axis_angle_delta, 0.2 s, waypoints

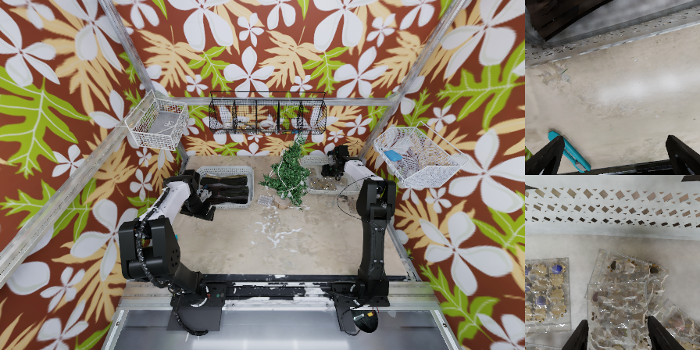R 588 -321 34, 48 2 -88, 4 -100 0, 55. L 285 338 98, -1 1 -100, -25 -97 0, 90. Camera -47 67 800, 63 0 -78, 0 -100 0

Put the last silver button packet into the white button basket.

right position: 0.4 -0.3 -1.5; rotation: -0.04 -0.02 -1.00 1.0; gripper: 7.0
left position: 0.0 0.0 0.0; rotation: -0.17 0.47 -0.87 0.1; gripper: 9.0
